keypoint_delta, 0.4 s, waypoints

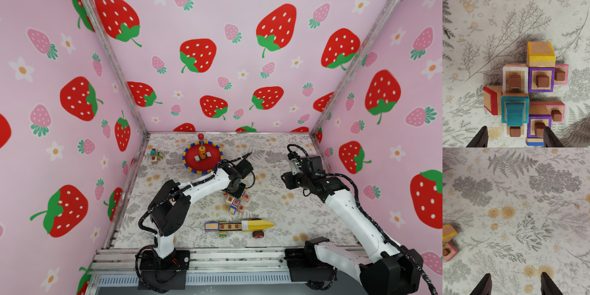R 312 714 416, -17 77 61, 96 0 28, 43. L 71 802 386, 12 97 23, 87 0 -49, 49. Camera 904, 1 78 63, 100 -2 0

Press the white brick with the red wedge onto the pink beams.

R500501500497500499506500501 L502528504502500498495500502
